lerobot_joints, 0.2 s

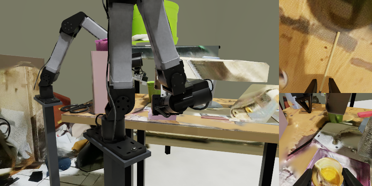R joints -26 90 21 -6 -70 -73, 247 -246 45, 49 81 -32, 85 -52 -3, 47. L joints -35 116 80 -43 1 -1, 341 77 14, 14 -10 -98, -56 -83 1, 19. Camera -265 -733 238, 63 75 -20, 77 -64 1
{"right_j1.pos": -25.6, "right_j2.pos": 90.0, "right_j3.pos": 20.7, "right_j4.pos": -5.5, "right_j5.pos": -69.9, "right_j6.pos": -73.2, "right_grip.pos": 51, "left_j1.pos": -34.7, "left_j2.pos": 116.4, "left_j3.pos": 80.3, "left_j4.pos": -43.3, "left_j5.pos": 0.9, "left_j6.pos": -1.3, "left_grip.pos": 21}

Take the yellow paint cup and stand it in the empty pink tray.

{"right_j1.pos": -25.7, "right_j2.pos": 90.5, "right_j3.pos": 20.6, "right_j4.pos": -3.0, "right_j5.pos": -68.9, "right_j6.pos": -72.8, "right_grip.pos": 47, "left_j1.pos": -34.6, "left_j2.pos": 116.7, "left_j3.pos": 78.7, "left_j4.pos": -40.2, "left_j5.pos": 0.9, "left_j6.pos": -1.1, "left_grip.pos": 22}
